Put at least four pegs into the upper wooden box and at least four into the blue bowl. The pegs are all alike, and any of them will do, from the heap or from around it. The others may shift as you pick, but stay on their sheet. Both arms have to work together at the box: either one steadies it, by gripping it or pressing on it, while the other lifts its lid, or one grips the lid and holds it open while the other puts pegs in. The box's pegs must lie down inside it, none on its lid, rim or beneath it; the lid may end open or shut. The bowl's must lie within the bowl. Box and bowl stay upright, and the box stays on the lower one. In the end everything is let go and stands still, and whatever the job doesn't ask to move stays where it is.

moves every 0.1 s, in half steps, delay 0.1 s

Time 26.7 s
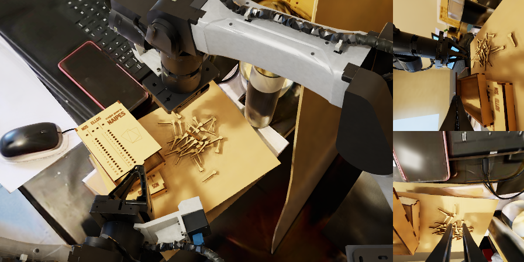C564 R494666344495600505574501567019 L480652312515519597519596478002

L487464515453504474500
L487476515451506474500
L487484513451508476500
L485488515449508476500
L485490515449508474500
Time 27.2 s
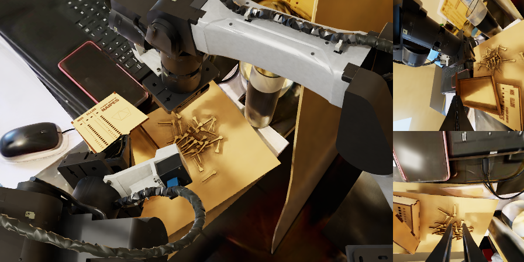C564 R494666344495600505574501567019 L476638318521539590541580456002

L483492517449510474500
L485494517449512472500
L485496519449512470500
L487498517449514470500
L489504517449516470500
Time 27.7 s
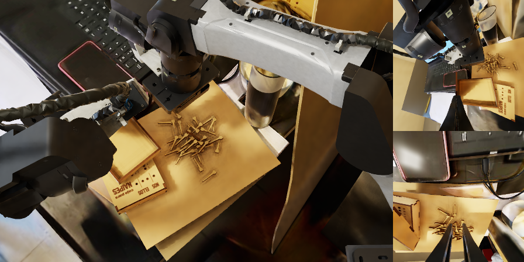C564 R494666344495600505574501567019 L469631326530556577557554438002

L491508514449518470500
L493510514448518468500
L495510512448520464500
L496512510448520462500
L500512508452522462500
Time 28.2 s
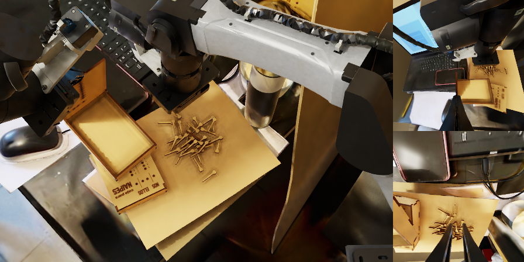C564 R494666344495600505574501567019 L461628335541568561567522429002

L512514493463522472500
L518516489467524474500
L518514489471522475500
L516514493473520475500
L514512495477518479500
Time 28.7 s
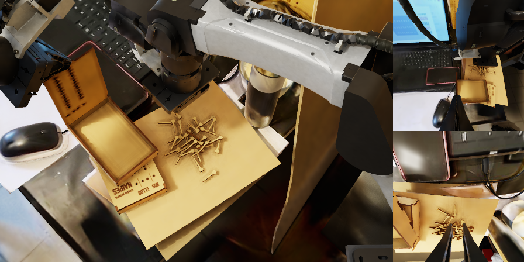C564 R494666344495600505574501567019 L457629339552571547568499426002

L520512489479518481500
L522512491481518481500
L520514493481516483500
L516516497481516483500
L518516495483516485500
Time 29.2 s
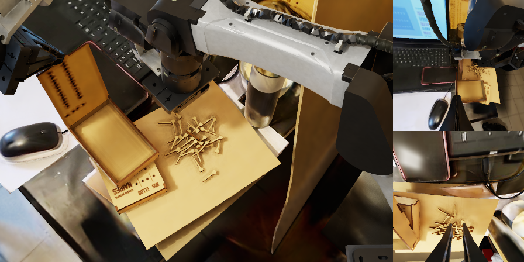C564 R494666344495600505574501567019 L455629342559570539567485427002

L522518493485516489500
L525518489490516490500
L527516487492516492500
L523516489494514492500
L524516491494512494500
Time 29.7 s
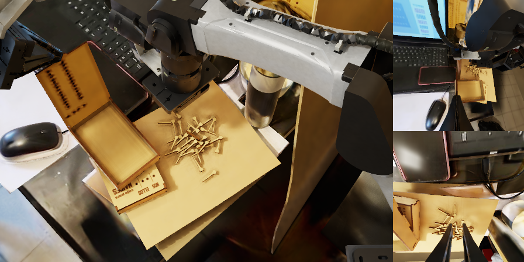C564 R494666344495600505574501567019 L454629342562570535565479427002

L520514493496510494500
L516506495498508494500
L512498495500506496500
L508494498
L504496500
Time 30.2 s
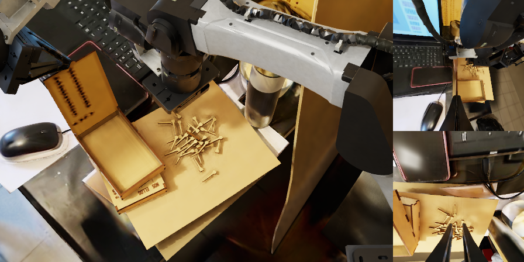C564 R494666344495600505574501567019 L457631341565569530561476425002

L502496502
L500496502
L500496502
L500496502
L500496502
L500496502
L500496502
L500496502
L498496502
R492506502 L498496502
R484514507 L500496502
R480522507
R480532507
R488548505
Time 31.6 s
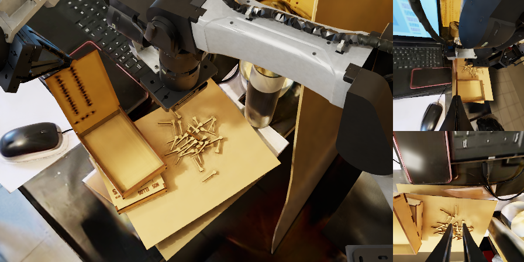C564 R493665344493600506574501567019 L457631341566569530561475424002

R492556502496502494500
R496560502496502494500
R500562500496500492500
R500560498496500492500
R500558500496500494500
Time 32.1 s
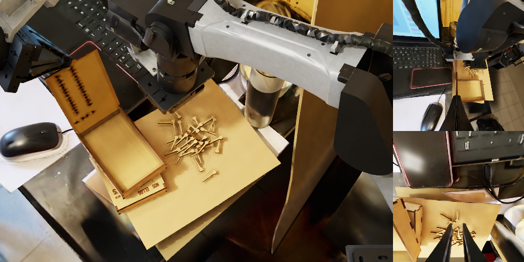C564 R491668345492600506575501567019 L457631341566569531561476424002

R500560498496500492500
R502560498494500492500
R500550498496500492500
R502548498496500492500
R504546498496500492500
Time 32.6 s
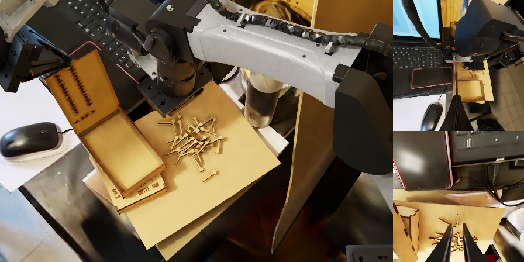C564 R491670345492599507575502567019 L457631341566569531561476424002

R506546496494500492500
R506544496494500492500
R504540496494500492500
R504536498496500492500
R504524498498500494500
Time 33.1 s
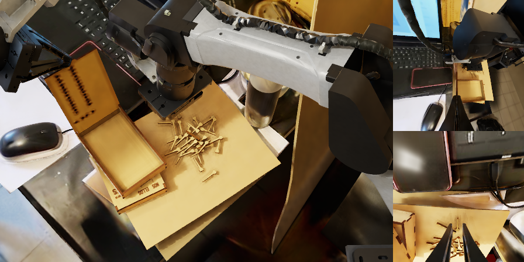C564 R491673345494600506575501567019 L457631341566569531561476424002

R502514500
R502514498
R502514498
R502512498
R502512498
R502512498
R502512498
R502512498
R502512498
R502512498
R502512498498500498495
R502512498498500498495
R504512500498500498494
R504512500498500496495
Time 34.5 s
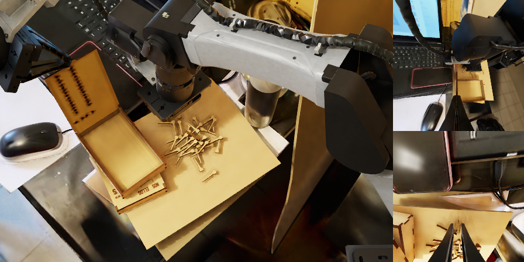C564 R491674345494600505575501567014 L457631341565569531561476425002

R504512500498500496495
R506512500498500496495
R506512500498500496495
R506512498498500496495
R508512498
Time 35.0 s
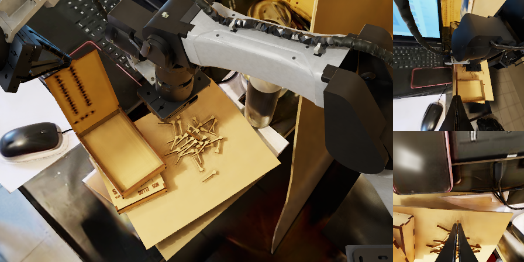C564 R490674345493600505575501567004 L457631341565569531561476425002

R508512498
R508512498
R506490500502500500507
R504468502504500506500
R502438502509500512500
R498408504513500517500
R498410504513500517500
R496412506513500517500
R496414506511500516500
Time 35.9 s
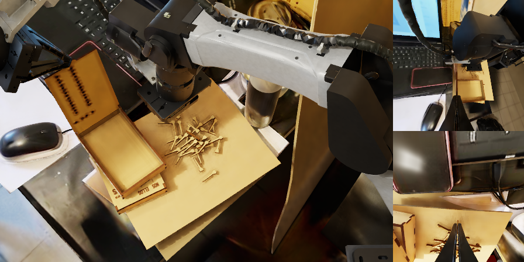C564 R491673345492600506574502567004 L457631341565569531561476425002

R496418506511500516500
R496420506511500516500
R494420506511500516500
R496426506511500516500
R496440506509500512500
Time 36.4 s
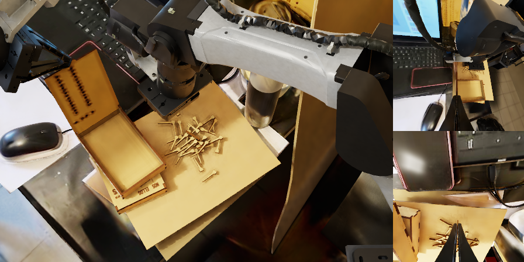C564 R490669345489599508574503567004 L457631341565569531561476425002

R496460504506500508500
R498484504
hold
hold
hold
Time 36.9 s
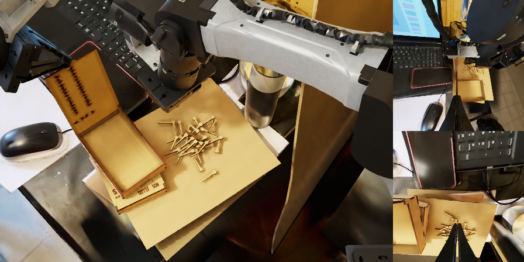C564 R490663345486598510574504567004 L457631341565569531561476425003

hold
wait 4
R493494488496510506500
R485484477495518514500
R474474459491530524500
R465466444490536533500
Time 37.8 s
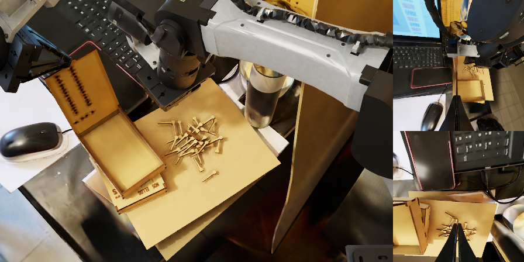C564 R490662345485598511577504564004 L457631341565569531561476425003

R455462428488540537500
R444466421488542541500
R455480442489532531500
R453490440487530529500
R449494440487532531500
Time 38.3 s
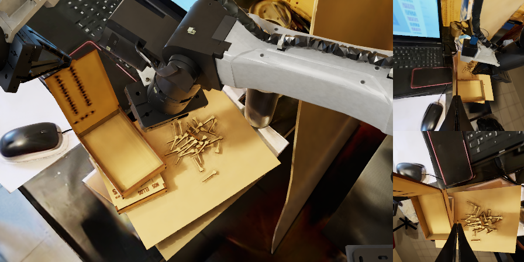C564 R483656332470595512586522546004 L457631341565569531561476425003

R457498440489530527500
R453498432489530531500
R449498438492534532500
R460520454493530526500
R464534468497524520500
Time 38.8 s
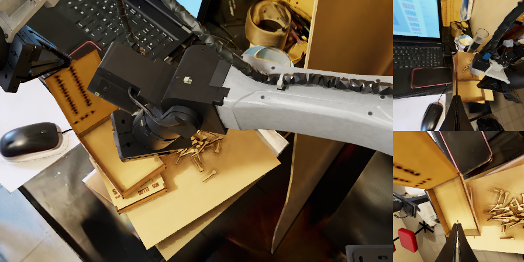C564 R476658320459591512589536529004 L457631341565569531561476425003

R477542487499516514500
R484540499501510512500
R488528503502506510520
R490518502502504506520
R492510502502502504512
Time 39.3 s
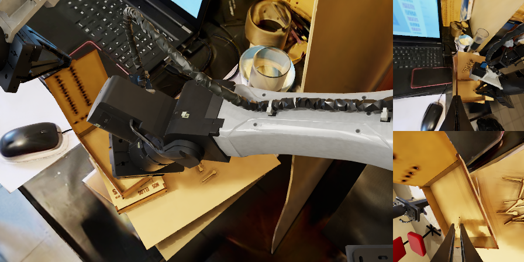C564 R473664317455588514588541522017 L457631341565569531561476425003

R494510500
R496510498
R498510498
R500476498502500510500
R502440498505500516500
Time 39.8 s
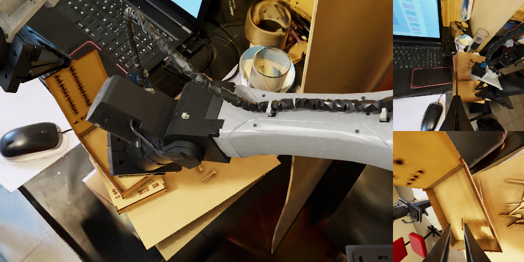C564 R472664317453587516588543522023 L457631341565569531561476425003

R517432513504498506500
R527426529504496496500
R544460546501494476500
R561492559496494458500
R575524561493492444500
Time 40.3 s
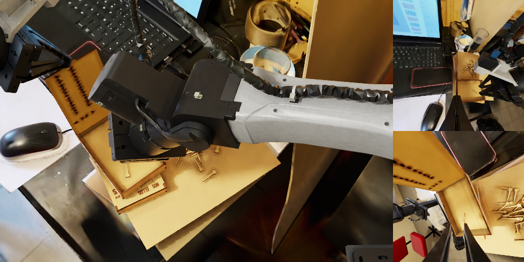C564 R474653321453586518587543523023 L457631341565569531561476425003

R580552550489490438500
R573552529489490446500
R567544521490490452500
R553534520492492460500
R543530524492494464500
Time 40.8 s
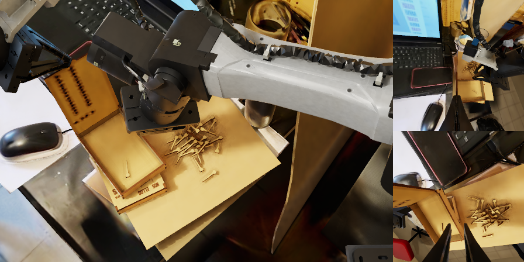C564 R482658330475596514595521524023 L457631341565569531561476425003

R543532522492494468500
R537532516495496474495
R531528511495496482495
R520526509497498488494
R515528511498498490494
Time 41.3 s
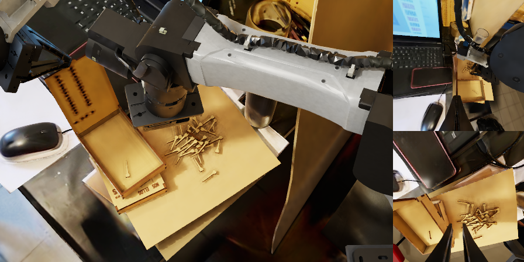C564 R486662334488599512596509526018 L457631341565569531561476425003

R513532513496500490495
R513536511496500490500
R512532509496500492500
R512522507498498494500
R514520505496498492500
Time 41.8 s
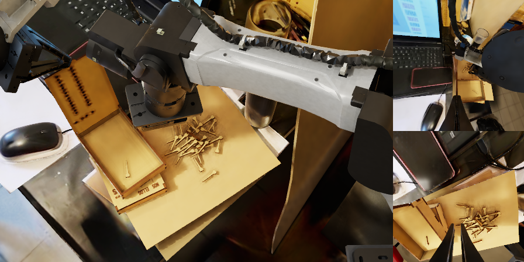C564 R486664335488599512596508526013 L457631341565569531561476425003

R516518505496500492500
R516516505496500492500
R514516503496500492500
R514516501496500492500
R510512500498500494500
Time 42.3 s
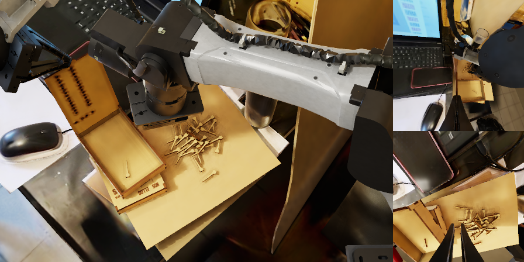C564 R487665336489599511596508527013 L457631341565569531561476425003

R506506498
R504500498
hold
R510512500498500496500
R518526499496502492500
R520532499494502490500
R518534499494502490500
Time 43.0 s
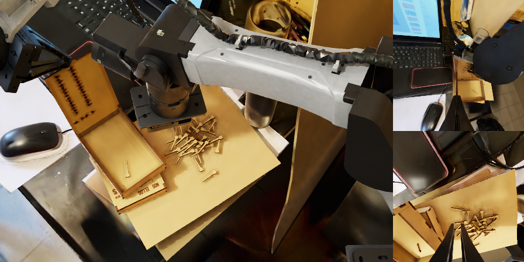C564 R489668336493599510596505526013 L457631341565569531561476425003

R510530500496502492500
R508526496496500494500
R504524496496500494500
R504522496496500494500
R502522498
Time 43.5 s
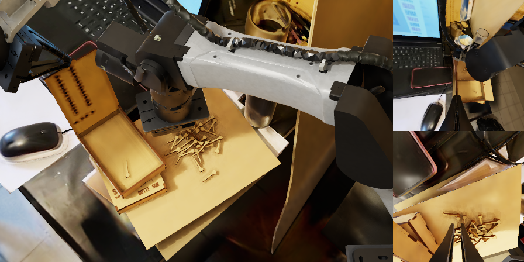C564 R491673336498600507597501526013 L457631341565569531561476425003

R502520498498500496500
R502518498
R502518498
R502518498
R502518498
R502518498498500496495
R502518498498500496495
R500518496
R498516496
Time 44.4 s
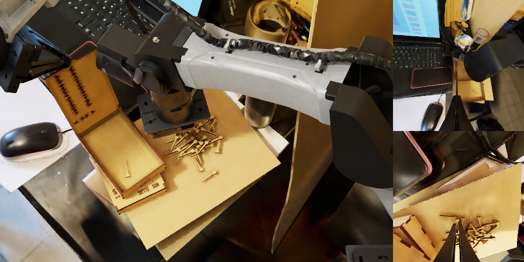C564 R492674336499600507597499526007 L457631341565569531561476425003

R498516496
R498516496
R496516496496500500495
R496516496496500500495
R496516494
R496516494
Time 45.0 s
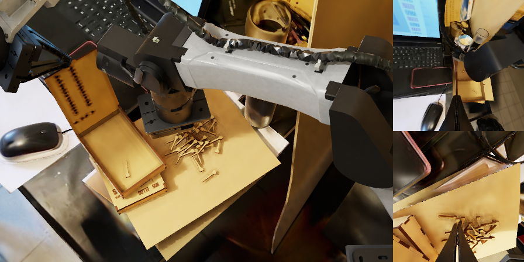C564 R492674336500600507597498526004 L457631341565569531561476425003

R496516494
R494494496498500504507
R492474496500500510500
R490442498505500516500
R488412501509500524500
R488414499509500524500
R486416501509500524500
R488428501507500520500
R490440498505500516500
R492444498505500514500
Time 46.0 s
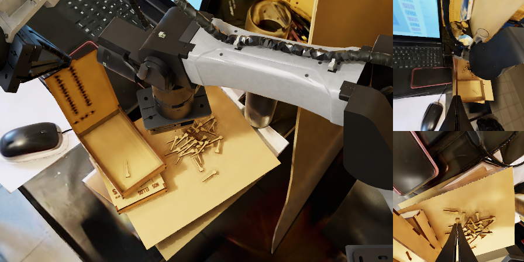C564 R491670336496599509597502526004 L457631341565569531561476425003

R492444500505500514500
R492446500505500514500
R494454500505500512500
R496472500504500508500
R496490502
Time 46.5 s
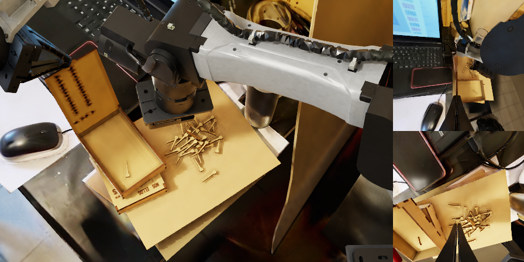C564 R490663336490599511596507526004 L457631341565569531561476425003

R498504500
R498506500
R498506500
R500506500
R500506502
R500506502
R500506500
R500506500
R500506500
R502506502
R489486486498502508500
R477468473497504516500
R460460452497506526500
R445452433498506534500
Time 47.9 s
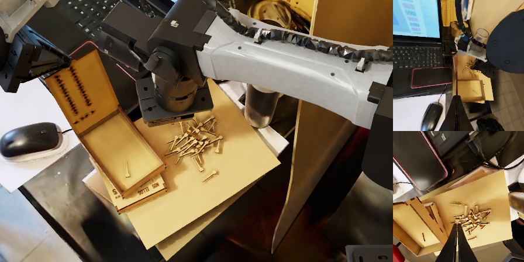C564 R489662335488599511597509524004 L457631341565569531561476425003

R445452431498506536500
R445470437498508536500
R445492445498510534500
R456518458497508526500
R461528470499504520500
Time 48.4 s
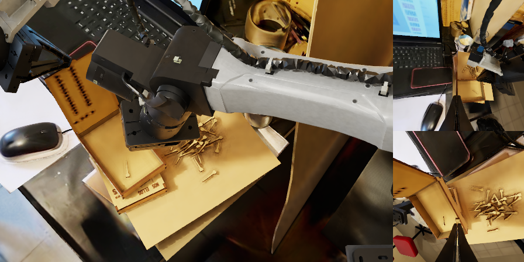C564 R481660323473596511595524521004 L457631341565569531561476425003

R471522485501502518500
R478518493501502516500
R482506495501500512520
R484494495501500512520
R490490494500500508513
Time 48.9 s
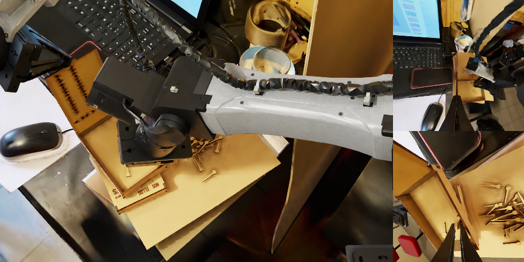C564 R478666321468594511593530520017 L457630341566569531561476424002

R500494496 L498502498
R500494496 L498502498
R500494496 L498502498
R502462496502500510500 L498502498
R502432496505500518500
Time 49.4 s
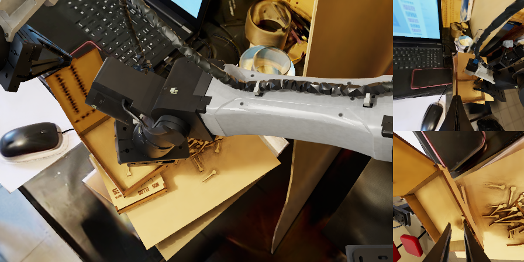C564 R477666321466594511593531520023 L457630342566569531561476424002

R514420507507494514500
R523422519506488506500
R544462532503478488500
R558492545503472474500
R568512549500468464500
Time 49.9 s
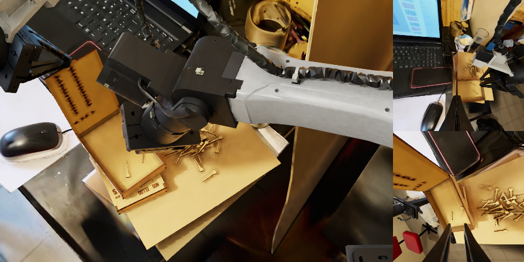C564 R481655323463592513591533525023 L457631341565569531561476425002

R570524547498464458500
R570536543496462456500
R570542537496462456500
R557534525496470464500
R545530522499474470500
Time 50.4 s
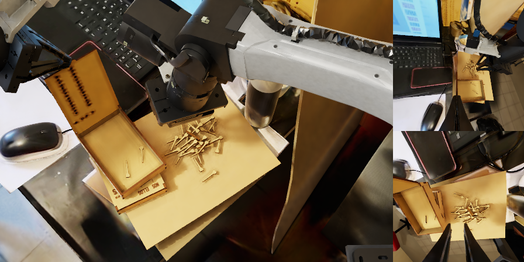C564 R493657333481598508590515540023 L457631341565569531561476425002

R533528522499478474500
R529530527499480476500
R525530527499484478500
R521526521499488482500
R515522515499492488495
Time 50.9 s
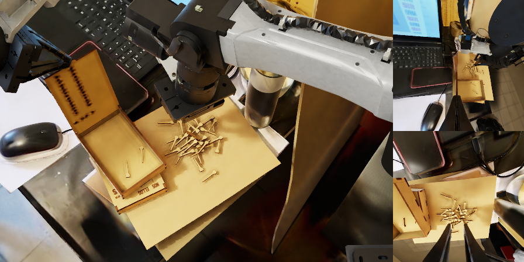C564 R498661336491599506587505550023 L457631341565569531561476425002

R509524514500494492495
R505526516500496492495
R505532516500498492500
R507536516500498492500
R505532514500498494500
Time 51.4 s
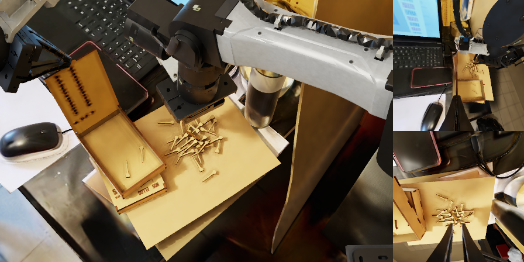C564 R499662337493600505585503552017 L457631341565569531561476425002

R507528512500498494500
R506524510500500492500
R508524508498500492500
R508522508498500492500
R508522508498500492500
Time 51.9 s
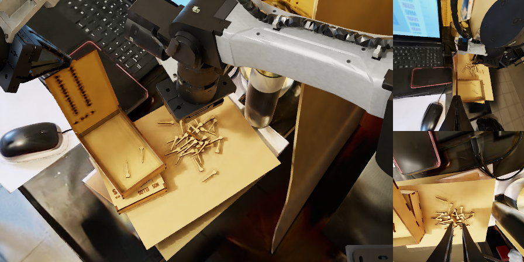C564 R499663338493600506585503552017 L457631341565569531561476425002

R506520506498500494500
R504510504
hold
hold
hold
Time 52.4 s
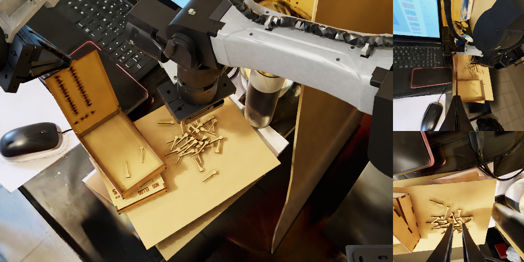C564 R500666339496600505585501552017 L457631341565569531561476425002

R500506508
R501514514
R501520516
R501528514
R498530506
R500532500
R500532498
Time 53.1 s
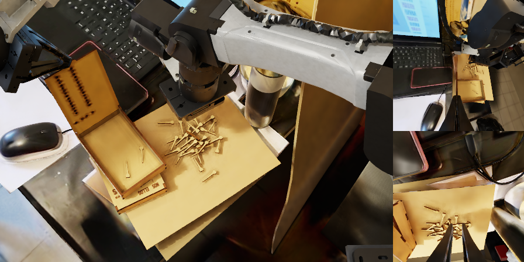C564 R500669342496600505585501552017 L457631341565569530561476425002

R500532498
R498532498
R498532498
R498524498
R498516498
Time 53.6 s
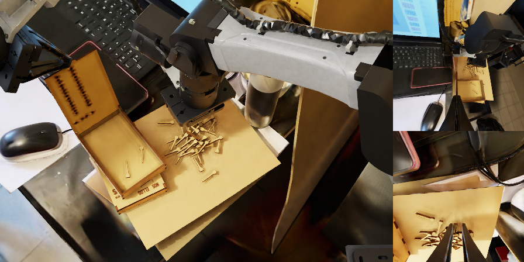C564 R500674341496600505585501552017 L457631341565569530561476425002

R498514498
R498514498
R498514498500500500495
R498514498500500500495
R500514500500500498494
R502514498
R502514498
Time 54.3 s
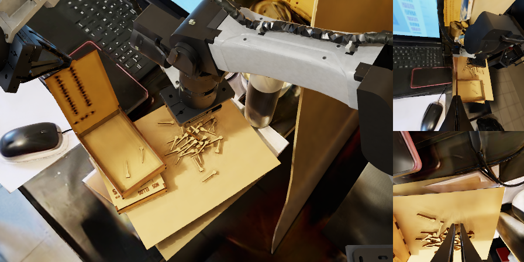C564 R500674342495600505585501552011 L457631341565569530561476425002

R504514496
R504514498
R504514498
R504514498500500498495
R504514498500500498495
R504514496498500496495
